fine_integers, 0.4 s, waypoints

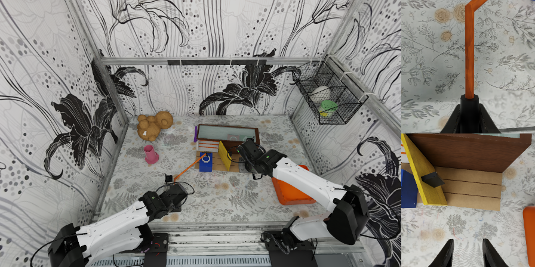R 283 -150 161, 50 -1 -86, -3 -100 0, 37. L 149 191 72, 42 -7 -90, -1 -100 8, 17. Camera -146 69 908, 64 -1 -77, -2 -100 0
28253,-15025,16064,30267,-471,8174,3672,14851,19149,7244,29908,170,6629,1658

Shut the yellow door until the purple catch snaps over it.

29121,-13474,14802,29799,944,11579,3766,14857,19144,7244,29903,182,6632,0
